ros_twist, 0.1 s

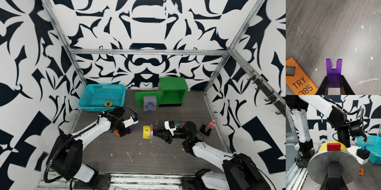R 211 -39 238, 0 100 1, 100 0 -2, 14. L 277 120 97, 10 -45 -89, -89 -45 12, 21. Camera -60 27 873, 65 0 -76, 2 -100 1

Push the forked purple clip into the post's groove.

right_twist: {linear: {x: 0.000, y: 0.000, z: 0.000}, angular: {x: 0.00, y: 0.00, z: 0.00}}
right_gripper: {position: 0.000}
left_twist: {linear: {x: -0.077, y: -0.004, z: 0.102}, angular: {x: -0.96, y: -0.31, z: -0.24}}
left_gripper: {position: 0.010}
